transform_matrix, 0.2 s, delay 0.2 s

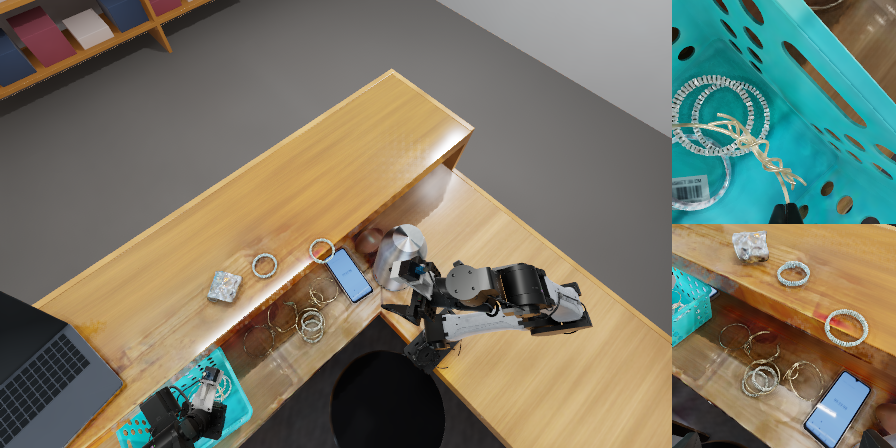R 146 -204 386, 72 47 -52, 54 -84 -1, 79. L 256 250 103, 15 -30 -94, -79 -61 7, 2. Camera 68 21 1092, 34 -30 -89, -67 -75 0
right matrix: 0.439 0.541 0.718 0.146 0.275 -0.841 0.466 -0.204 0.856 -0.007 -0.517 0.386; gripper: 0.079
left matrix: 0.592 -0.792 0.150 0.256 -0.736 -0.607 -0.301 0.250 0.329 0.068 -0.942 0.103; gripper: 0.002

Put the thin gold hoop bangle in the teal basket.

right matrix: 0.440 0.541 0.717 0.146 0.275 -0.841 0.465 -0.204 0.855 -0.007 -0.519 0.386
left matrix: 0.627 -0.767 0.133 0.260 -0.696 -0.629 -0.347 0.242 0.350 0.125 -0.928 0.073; gripper: 0.000
